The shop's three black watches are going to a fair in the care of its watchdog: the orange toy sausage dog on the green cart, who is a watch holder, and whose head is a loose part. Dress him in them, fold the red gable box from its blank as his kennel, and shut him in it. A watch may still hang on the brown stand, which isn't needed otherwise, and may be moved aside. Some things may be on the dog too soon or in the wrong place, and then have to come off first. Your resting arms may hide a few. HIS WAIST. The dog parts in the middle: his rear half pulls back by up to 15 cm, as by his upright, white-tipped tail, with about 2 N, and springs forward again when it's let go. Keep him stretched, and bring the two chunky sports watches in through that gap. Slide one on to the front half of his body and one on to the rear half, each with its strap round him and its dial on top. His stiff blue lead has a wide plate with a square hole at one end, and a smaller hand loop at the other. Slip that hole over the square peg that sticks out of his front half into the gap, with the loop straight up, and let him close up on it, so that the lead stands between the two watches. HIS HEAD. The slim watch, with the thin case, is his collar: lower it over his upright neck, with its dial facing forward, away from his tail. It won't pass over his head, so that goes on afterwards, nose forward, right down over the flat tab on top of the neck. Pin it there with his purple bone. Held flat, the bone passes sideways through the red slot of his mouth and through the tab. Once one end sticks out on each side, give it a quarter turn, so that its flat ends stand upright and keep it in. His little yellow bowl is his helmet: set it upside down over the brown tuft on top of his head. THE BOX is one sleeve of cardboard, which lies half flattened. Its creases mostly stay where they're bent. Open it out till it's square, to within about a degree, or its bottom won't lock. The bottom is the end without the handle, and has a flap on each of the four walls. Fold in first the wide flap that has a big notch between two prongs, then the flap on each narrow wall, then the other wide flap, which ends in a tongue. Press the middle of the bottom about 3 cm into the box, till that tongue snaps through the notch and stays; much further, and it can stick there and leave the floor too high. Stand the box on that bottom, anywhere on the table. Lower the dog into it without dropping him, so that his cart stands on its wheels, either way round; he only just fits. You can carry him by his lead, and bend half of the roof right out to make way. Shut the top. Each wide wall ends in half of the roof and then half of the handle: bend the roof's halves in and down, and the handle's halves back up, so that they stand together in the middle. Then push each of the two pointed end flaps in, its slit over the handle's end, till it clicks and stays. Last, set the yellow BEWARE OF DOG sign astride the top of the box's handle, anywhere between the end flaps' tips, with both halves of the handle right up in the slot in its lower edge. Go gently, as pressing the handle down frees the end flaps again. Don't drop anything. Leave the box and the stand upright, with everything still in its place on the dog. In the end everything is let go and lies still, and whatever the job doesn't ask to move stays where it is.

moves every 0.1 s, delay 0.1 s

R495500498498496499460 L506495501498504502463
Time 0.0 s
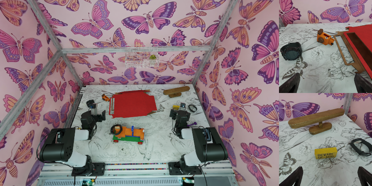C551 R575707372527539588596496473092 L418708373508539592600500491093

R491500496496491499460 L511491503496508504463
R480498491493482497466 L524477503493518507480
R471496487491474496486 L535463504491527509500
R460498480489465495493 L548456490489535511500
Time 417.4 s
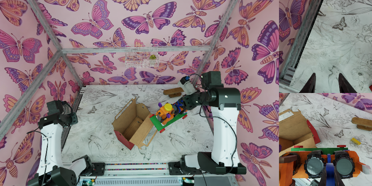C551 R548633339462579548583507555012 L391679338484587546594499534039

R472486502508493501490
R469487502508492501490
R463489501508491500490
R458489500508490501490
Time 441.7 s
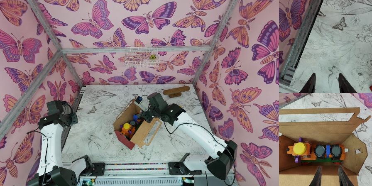C551 R499666341444573539556498583029 L391679338484587546594499534040

R509513490493500494500
R509513490494500494500
R509513490494500494500
R512504490493499494481 L506500500500505499540
R516496489493497493481 L511500500500510498540
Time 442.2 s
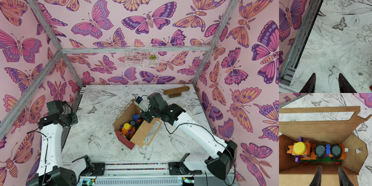C551 R499665341444573539556498583020 L391679338484587546594499534058

R525477488492493494490 L524500500501521495526
R531465485490489493500 L536500499501530492505
R537485497487479498500 L546498499504538490500
R539512507484469503500 L553496499506543488500
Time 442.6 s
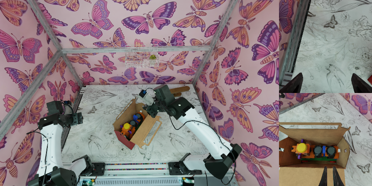C551 R506647345439569540551496586011 L398679338500587549599494512083

R541550519486466510500 L557493500510546487500
R534563522491465520500 L559491500513547486500
R525568512499470527500 L560489500517546486500
R519567507506476530500 L562488499519546485500
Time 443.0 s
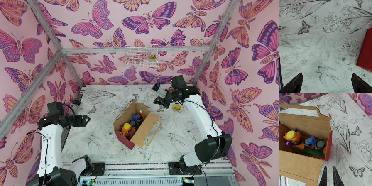C551 R524664359425563520532507595011 L412676339530580553594485469083

R511565494509483527500 L562488497522545484500
R506562486510487523500 L563486496524544483500
R502553481508491518500 L560485494526541482500
R501546481506494515500 L558482494527539482500
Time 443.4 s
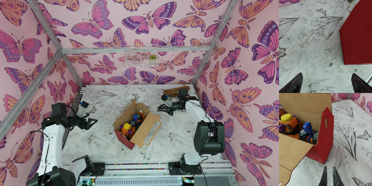C551 R529686357412545516519502598011 L428673338560564548571485431083

R501534484503496512500 L550483493526534482500
R500527484499497510500 L543483492524530483500
R499517487496497507500 L533487493518523485500
R498511487493498506500 L526489493514518487500
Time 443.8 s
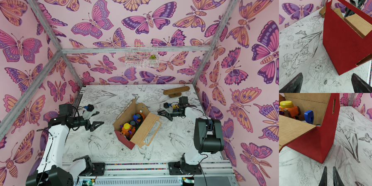C551 R530694356409537518517492598011 L441670337580545540546495411083

R497508486490498505500 L518492494509512490500
R497509485488499504500 L512494495505508493500
R497510483487499504500 L508496496502505494500
R498510483487499504500 L507498496500504495500
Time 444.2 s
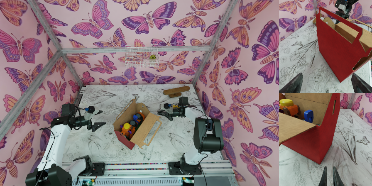C551 R530694357409536519516488598011 L443668336585538537539501408083

R498510483486499504500 L506499496499504495500
R497511482486499504500 L506499495499504495500
R497511482485499504500 L506499495498504495500
R498511482485499504500 L506499495498503495500
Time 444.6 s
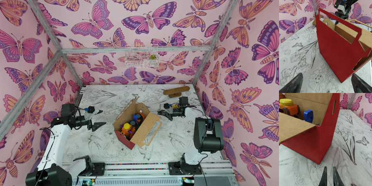C551 R530694357409536519516488598011 L444668336585538537539503408083

R498511482485499504500 L506499495497503495500
R498511482485499504500 L506499495497503495500
R497511482485500504500 L506499495497503495500
R498511482484500504500 L506499495497503495500
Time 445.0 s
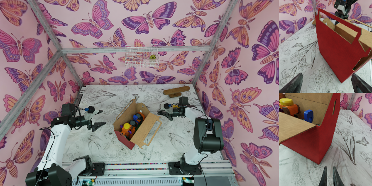C551 R530694357409536519515487598011 L444668336585538537538503408083

R498511482484500504500 L506499495497503495500
R498510482484500504500 L506499495497503495500
R498510482484499504500 L505500496497502496500
R498510482484499504500 L503500497498501497500
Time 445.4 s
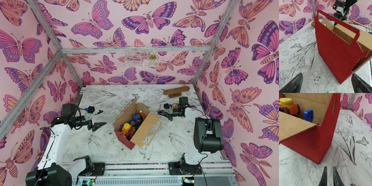C551 R530694357409536519515487598011 L445668336587536535537501407083

R498510482484500504500 L502501498
R498509483485500504500 L501501498
R498509483485500504500 L501501498
R498509483485500504500
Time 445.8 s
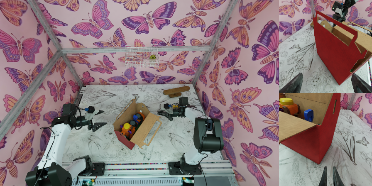C551 R530694357409536519515487598011 L445668335587535534536500407083

R498509483484500504500 L500501498
R497510482484500504500 L500501499
R498509482484500504500 L501501499
R498510482484500504500 L501501499
R498509482484499504500
R497505475486501504500 L508502501499502499500
R497501467487502503500 L515502502499503499500
R492499457488503503500 L525505505
R487496455489503503500 L528508509
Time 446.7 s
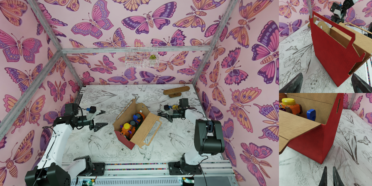C551 R530693352409535521517487598011 L450669335590534529531498405083

R481501456488502502500 L528503504501497501500
R476508459487502502500 L525496500502494502500
R477507465486502501500 L504487498503493502500
R480504470486503500500 L484482497502492502500
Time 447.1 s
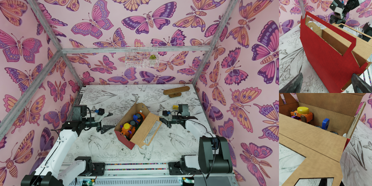C551 R523691340408533521517486598011 L460669330591534524526498404083

R487491482487503500500 L481474503494492506500
R493484488486503499500 L491463502487495510500
R495481493485503499500 L513461504479495518500
R494477495485502498500 L525471506472491525500
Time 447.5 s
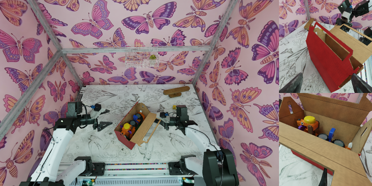C551 R519682339408531522518485597011 L458656333587541526531494405083

R489480497485502498500 L532487509469481530500
R485485499485502498500 L529498516471470534500
R479494503484502498500 L529504518479460535500
R475499509485502498500 L530502521488454534500
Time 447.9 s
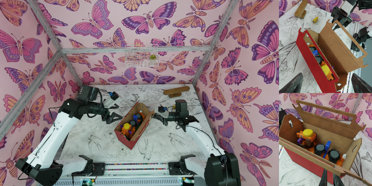C551 R514672340407531521518485597011 L476648333570569517541480411083

R481506512486503497500 L525508524497454528500
R489508513488503497500 L517512528504455522500
R509502508489504496500 L504516529507462516500
R523495503489503496500 L498512530509469511500
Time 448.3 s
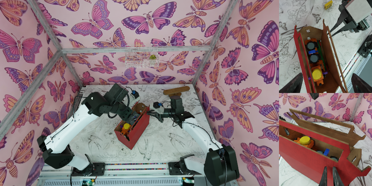C551 R509669345407532520518489598011 L490653333544585529568490427083

R522485513486505488500 L494502525510478505500
R514479522482506481500 L493495521509484502500
R505495531478506471500 L494492517508489500500
R507521532473508463500 L496493514507492500500
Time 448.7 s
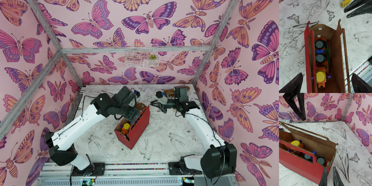C551 R513652358413540529524484596011 L488655337534586537578496437083

R510554521470508463500 L498493513507494500500
R513570511471507465500 L498493512507494500500
R515568496475504473500 L498493512506495500500
R512554492480502480500 L499493512506495499500
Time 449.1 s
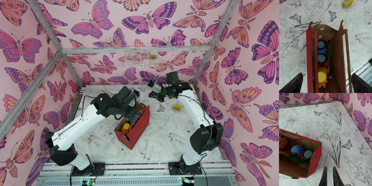C551 R514663370430567526528491596011 L488655337534586538579497438083

R510536488485501487500 L498493512506495499500
R506524487488500491500 L499493512506495499500
R504518485489499493500 L499493512506495499500
R503517485489499495500 L499493512506495499500
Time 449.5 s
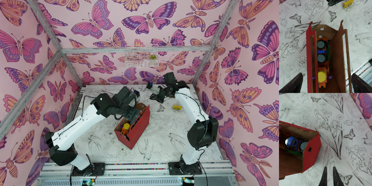C551 R516667371436573525529492596011 L488655337534586538579497438083

R502518485488499495500 L499493512506495499500
R502519485488499495500 L499493512506495499500
R502519485488499495500 L499494510505496500500
R502519484488499496500 L499495507504497500500
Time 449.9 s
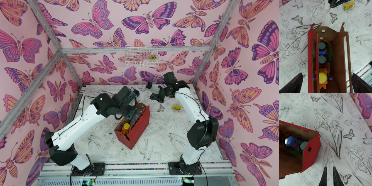C551 R516667371436573525528492596011 L488654339533585541580498440083

R502519484488499496500 L499496505503498500500
R502519484488499496500 L500497504
R502519485488500496500 L500497503
R502519485488500496500 L500498502
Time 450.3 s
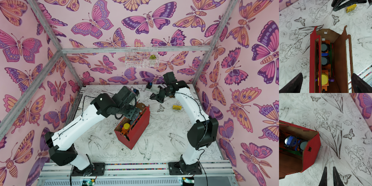C551 R516667371436573525528492596011 L488654340532584543581499441083

R502519484488499496500 L500498502
R502519485488499496500 L500498501
R502519484488499496500 L500498501
R502519484488500496500 L500498501
R502519485488500496500 L500498501
R502519484488500496500 L500498501
R502519484488499496500 L500498501
R502519484488499496500
R502519485488499496500
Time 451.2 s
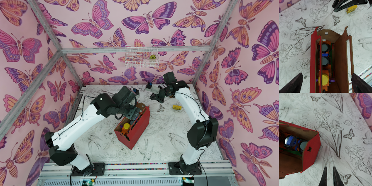C551 R516667371436573525528492596011 L488654340532584544581500442083

R502519484488500496500
R502519484488500496500
R502519484488500496500
R502519484488499496500
R502519484488499496500 L503502498499499500509
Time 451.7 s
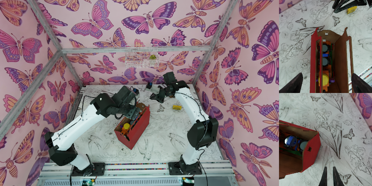C551 R516667371436573525528492596011 L488653340532584544581500442083

R502518485489499496500 L505504497499499500509
R502517487489500496500 L507505496499498501505
R502517487490500496500 L507507496498498501500
R502516487490500497500 L505506498
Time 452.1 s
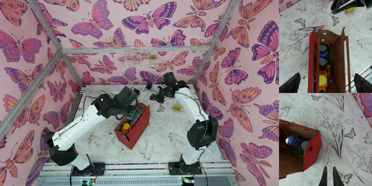C551 R516668370437574524528493596011 L490654339532584544582499442091

R502516488490500497500 L501504499
R502515488490500497500 L499509500498498502500
R502516488490500497500 L498515499498499503500
R502516488490500497500 L498524499496499504500
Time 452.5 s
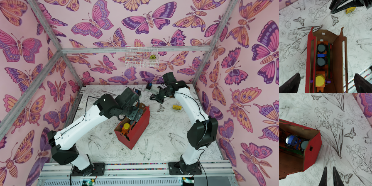C551 R516668370437574524528493596011 L491655339531584544582499443091

R502515488490500497500 L498530499495500505500
R502515488490500497500 L498524499496500504500
R502515488490500497500 L499521499496500503500
R502515488490500497500 L500520499495500502500
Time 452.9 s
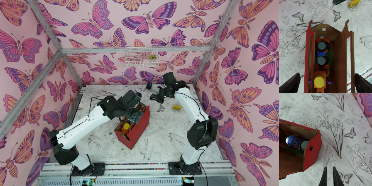C551 R516668370437574524528493596011 L490661339528586542583500444091

R502515488490500497500 L499521498495500503500
R502514489491500497500 L500521497494501503500
R502510490493500498500 L500520497494501503500
R502505493496500499500 L499520497494501503500
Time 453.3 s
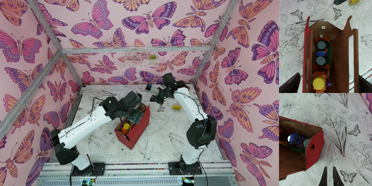C551 R516671369438577519528499596011 L491664338527588540582500443091

R502503495 L498520497494500503500
R501503496 L498521497494500503500
R501502496 L498518498495500502500
R501502496 L497515498496500502500
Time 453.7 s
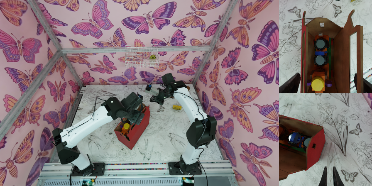C551 R516671368439577519528499596011 L491667338526589538582500443091

R501502496 L497511498496500501500
R501502496 L497511498496500501500
R501502496 L497511499496500501500
R501502497 L497511499496500502500
R501502497 L496511499497500502500
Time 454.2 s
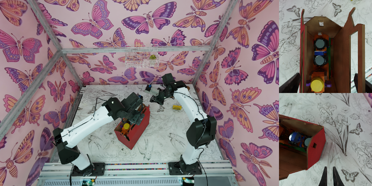C551 R516671368439577518528500596011 L491667338526589537582500443091

R501501498 L497511499497500502500
R501501498 L496511499497500502500
R501501498 L496511499496500502500
R501501499 L496511499496500502500
L496511499497500502500
L497511499497500502500
L496511499497500502500
L496511499497500502500
L496511499496500502500
L496511499497500502500
L497511498497500502500
L496511499497500502500
L496511499497500502500
L496511499497500502500
L496511499497500502500
L496511499497500502500
L496511499497500502500
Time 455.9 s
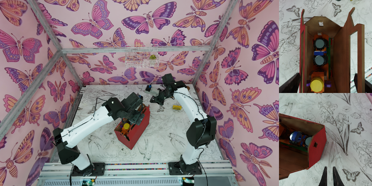C551 R516672367439577517528501596011 L492667338526589537582500443091

L496510499497500502500
L495510499497500502500
L495510499497500502500
L495510499497500502500
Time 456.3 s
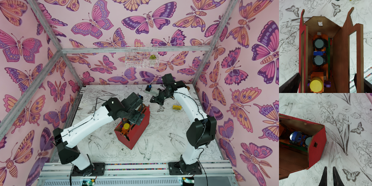C551 R516672367439577517528501596011 L492667338527589537582499443091

L495510500497499503500
L494510500498499503500
L494510500498499503500
L495508500500499505500
L495506501501499507500
L496504501504499509500
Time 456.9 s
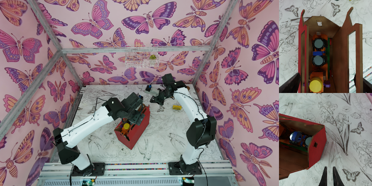C551 R516672367439577517528501596011 L492668338526589537582500443091

L497501501505499510500
L498496500506500509500
L497493501506500508500
L494496501504499507500
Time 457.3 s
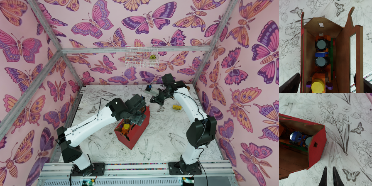C551 R516672367439577517528501596011 L493668339520589542582508443091

L493499500503499505500
L491501501501499504500
L488501503500499504500
L486501504500500503500
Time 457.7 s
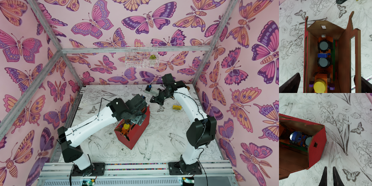C551 R516672367439577517528501596011 L492667339518588544582511444091

L485501503500500503500
L486502503500500503500
L489499500
L492497499
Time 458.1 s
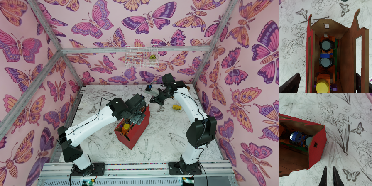C551 R516672367439577517528501596011 L491668341516588544582513444091

L492497498
L491501498498501500500
L491504498497500499500
L490507498495500498500
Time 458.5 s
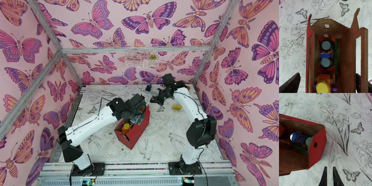C551 R516672367439577517528501596011 L490669341517589543582512444091

L491510497494500497500
L492509496494501498500
L494510494494501499500
L495512493493501499500
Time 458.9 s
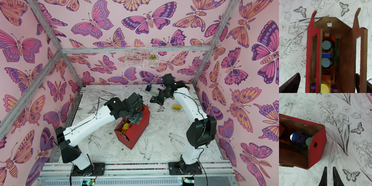C551 R516672367439577517528501596011 L489670342520589541583507445091

L496513493493501499500
L495516493493501499500
L496518492492502499500
L496518492492502500500
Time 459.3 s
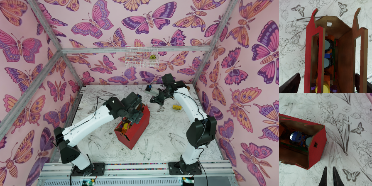C551 R516672367439577517528501596011 L489671342523589539584502445091

L497516491493502501500
L496511492495502502500
L496508493496501502500
L496507494496501502500
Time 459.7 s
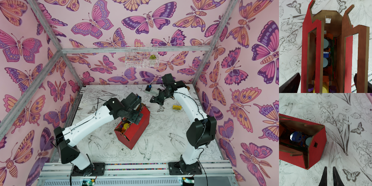C551 R516672367439577517528501596011 L489673341524590536583500445091

L496507494496501502500
L496507494496501502500
L495507494496501502500
L495507495496501502500
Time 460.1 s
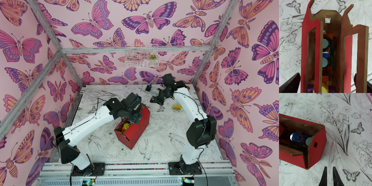C551 R516672367439577517528501596011 L489673341524590535583499444091

L495507495497501502500
L495507496497501503500
L495506496497501503500
L495505496498501502500
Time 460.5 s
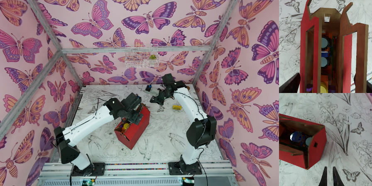C551 R516672367439577517528501596011 L489673340524591535583499444091

L495505496498501502500
L495505496497500502500
L495505496498501502500
L495505496498501502500
L495505496498501502500
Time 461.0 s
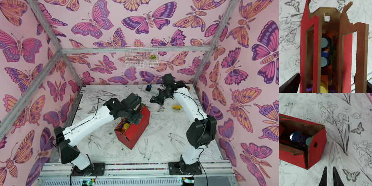C551 R516672367439577517528501596011 L489674340524591534583499444091

L496504497498500502500
L496503497
L496503497
L496503497
L496503497
L496503497
L496503497
L497503497
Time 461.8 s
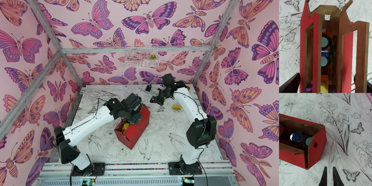C551 R516672367439577517528501596011 L489674340523591534583499444091

L497502498
L498501499
hold
hold
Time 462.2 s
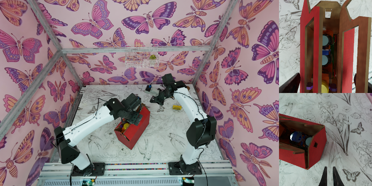C551 R516672367439577517528501596011 L488675340523592533583500444091

hold
L500504500498500501492
L500507501497500502492
L500510502497500502495
L501513502496500503500
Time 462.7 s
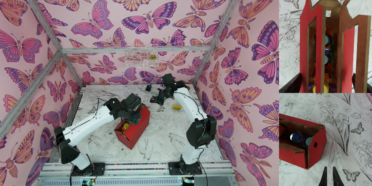C551 R516672367439577517528501596011 L488675339523592532583499444085

L500514503496500503500
L499516503495500504500
L498517505495499505500
L498515506497499505500
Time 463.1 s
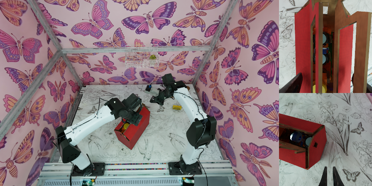C551 R516672367439577517528501596011 L488677339522594528583497444084

L500510506499500503500
L501503504
L501502504
L502502503
